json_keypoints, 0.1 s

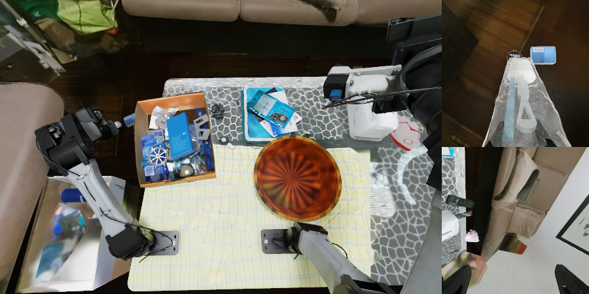R 314 -283 466, 90 -16 -41, 44 29 85, 92. L 470 513 -162, 46 26 -85, 48 -88 -1, 30. Camera 54 1 736, 34 -1 -94, -1 -100 1
{"right": {"points": [206.4, -264.8, 515.4, 289.6, -299.8, 418.6, 338.7, -267.1, 513.4]}, "left": {"points": [415.5, 482.6, -59.3, 482.1, 491.7, -161.7, 458.2, 535.2, -161.4]}}

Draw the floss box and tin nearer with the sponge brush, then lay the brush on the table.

{"right": {"points": [206.5, -264.8, 515.6, 289.4, -299.8, 418.4, 338.9, -267.1, 513.6]}, "left": {"points": [428.2, 509.3, -85.6, 498.9, 531.0, -180.6, 490.6, 549.2, -180.5]}}
